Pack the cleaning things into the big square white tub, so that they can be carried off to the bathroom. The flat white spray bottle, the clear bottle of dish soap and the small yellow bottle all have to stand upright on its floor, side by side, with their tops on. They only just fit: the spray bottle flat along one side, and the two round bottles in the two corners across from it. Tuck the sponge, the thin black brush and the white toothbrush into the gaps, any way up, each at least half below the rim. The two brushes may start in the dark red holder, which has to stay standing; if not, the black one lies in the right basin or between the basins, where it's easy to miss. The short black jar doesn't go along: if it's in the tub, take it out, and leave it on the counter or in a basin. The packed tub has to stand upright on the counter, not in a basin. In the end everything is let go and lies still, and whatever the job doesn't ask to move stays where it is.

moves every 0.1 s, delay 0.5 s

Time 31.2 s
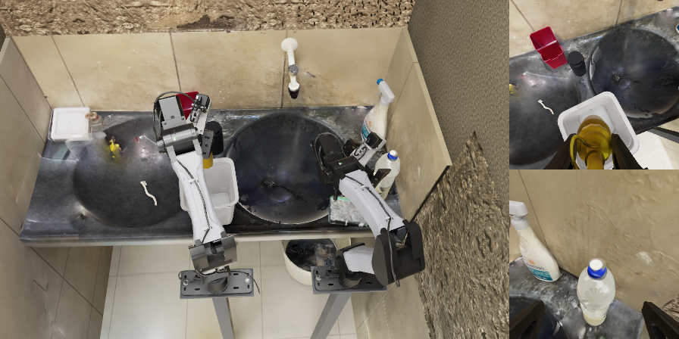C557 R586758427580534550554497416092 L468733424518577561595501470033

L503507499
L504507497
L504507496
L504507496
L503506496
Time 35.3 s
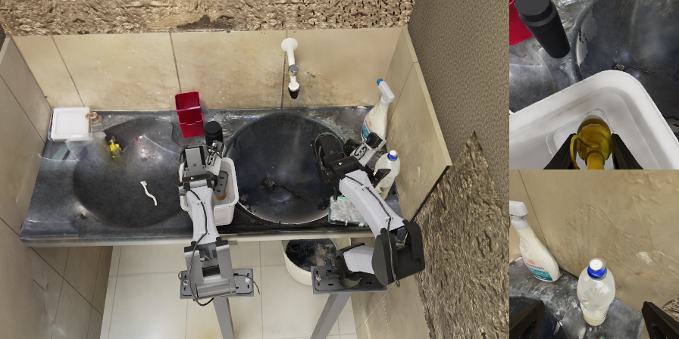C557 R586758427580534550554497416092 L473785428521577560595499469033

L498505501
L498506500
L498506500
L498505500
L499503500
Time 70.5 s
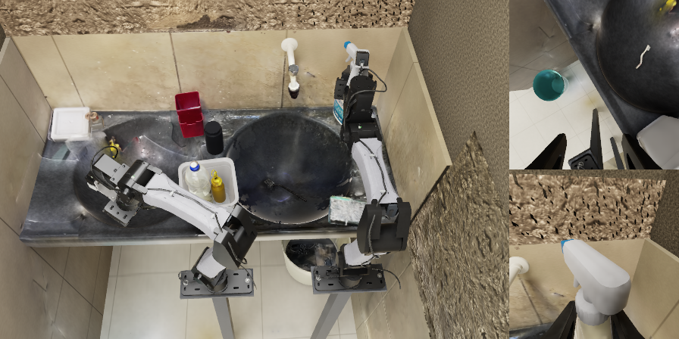C557 R567719475512511599599498488032 L414760387463591519547500588054

R464463467512484503490
R464463466512483503490
R464463465512483503490
R459463462512481504490
R466463466512483504490
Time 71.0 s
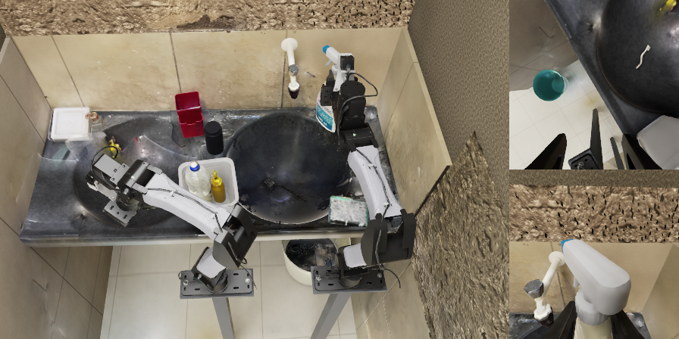C557 R552715467495510599600498505032 L414760387463591519547500588054

R466463465512483504490
R466464464512483505490
R461463460512481505490
R469462464512483505490
R470462463512483506490
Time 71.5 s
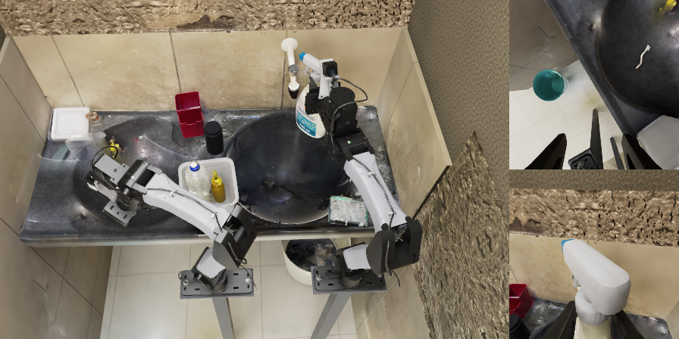C557 R539714461479510597598499521032 L414760387463591519547500588054

R469462463512483506490
R464461459512481507490
R471460463512483507490
R472459462512483508490
R472457462512483508490
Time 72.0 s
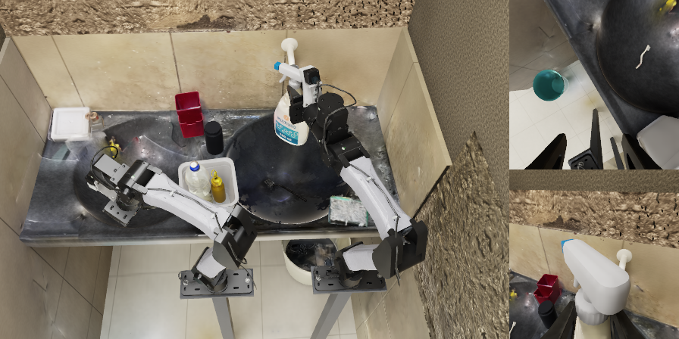C557 R524713452461511591592499539032 L414760387463591519547500588054

R466456459512481509490
R473455463512484509490
R473455464512483510490
R472455465512483510490
R467454463512482511490
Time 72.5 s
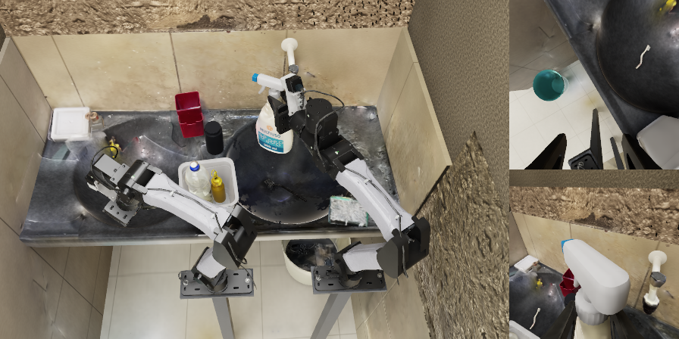C557 R510714444446512583584500555032 L414760387463591519547500588054

R472454468512484511490
R471453468512484512490
R471449467512483513490
R466446464512482514490
R474445468513484515490
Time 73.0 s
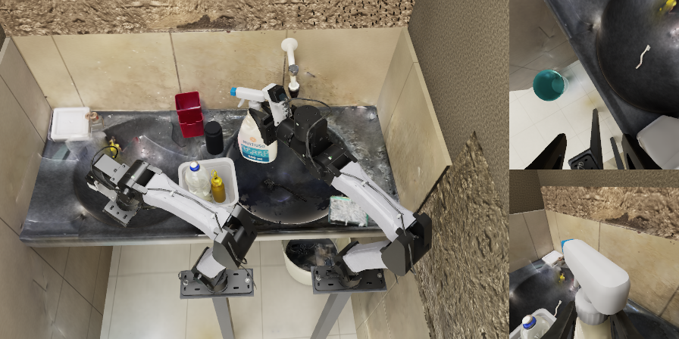C557 R497715434432513572573500569032 L414760387463591519547500588054

R474445467512484516490
R473446466512483516490
R467445463512482517490
R474444468512484517490
R475445466511484518490
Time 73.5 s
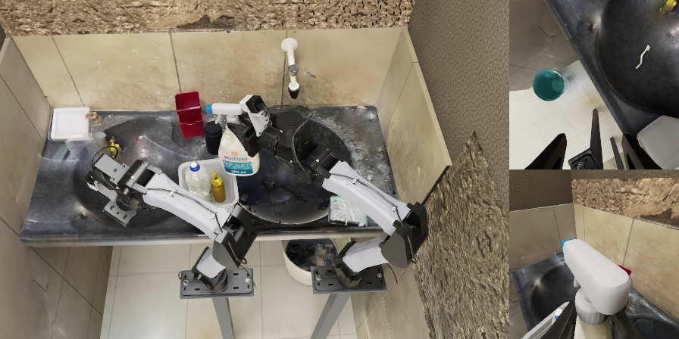C557 R485717427422516560561501579032 L414760387463591519547500588054

R475445465511483518490
R479444469511485519490
R489450471511486519490
R499455475511488519490
R505465480510491518490
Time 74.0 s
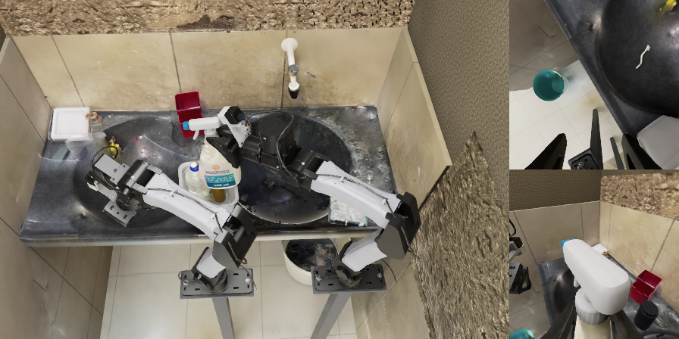C557 R472719417413517546547502588032 L414760387463591519547500588054

R507477483510492516490
R509479484509493516490
R510469485510494517490
R510454485511495519490
R511447486512495521490
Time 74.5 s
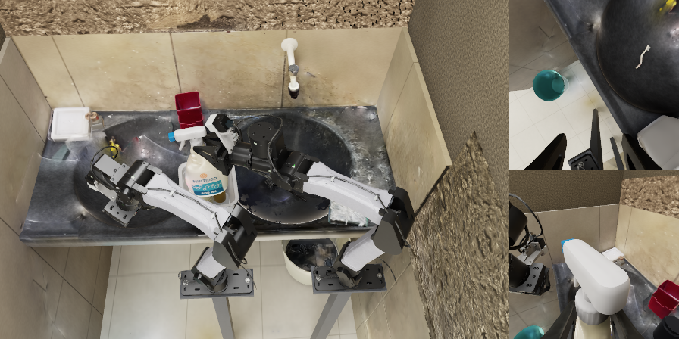C557 R465720412408514536537502593032 L414760387463591519547500588054

R511446486512495521490
R511451486511495519490
R510454487511495518490
R510456488510496517490
R510456488510496517490
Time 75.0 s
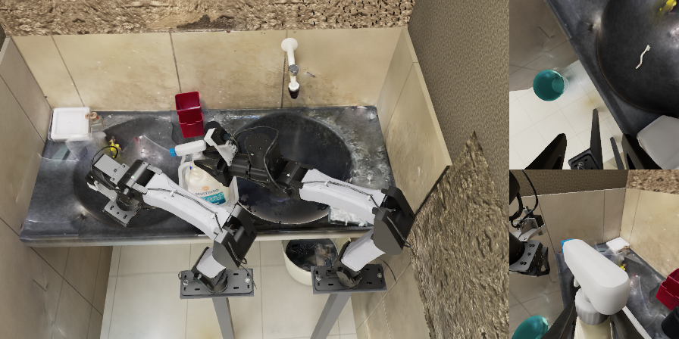C557 R464733411408518534535503594032 L414760387463591519547500588054

R510455488510496517490
R510452488511496518490
R510449489511496518490
R510447489511496518490
R510445489511496518490
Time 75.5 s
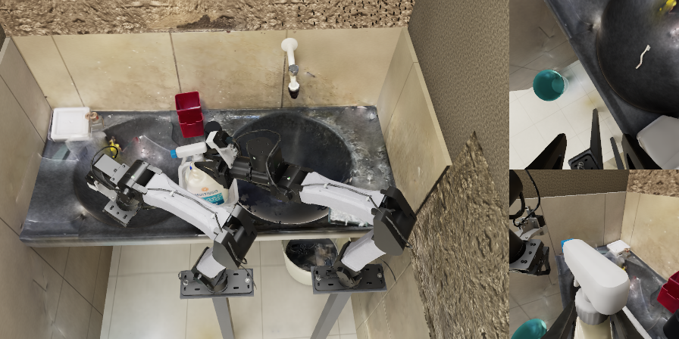C557 R464735410407516533534503594032 L414760387463591519547500588054

R510447488510496517490
R510448488510496517490
R509451490509496516490
R506459493508497513490
R503473498506499510490
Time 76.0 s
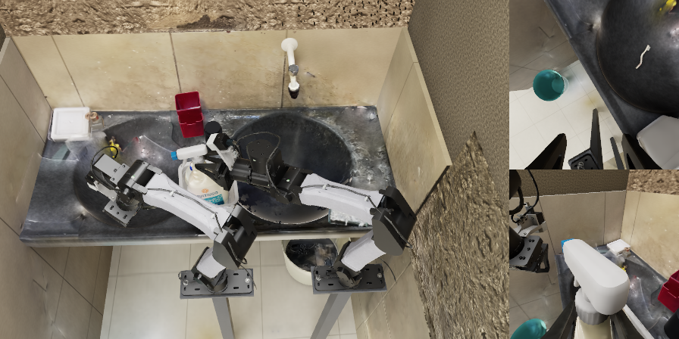C557 R464736410407515533534503594032 L414760387463591519547500588054

R500485501504500506490
R500491502502501504490
R499496502
R499500502
R499502502
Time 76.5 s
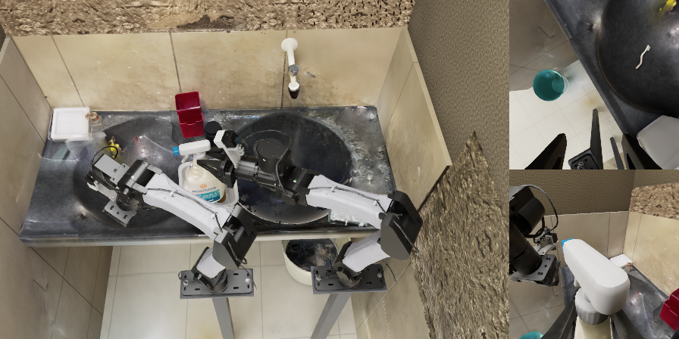C557 R467725407405502530530501595032 L414760387463591519547500588054

R499503502
R499504502
R499504502
R499504502
R499504501
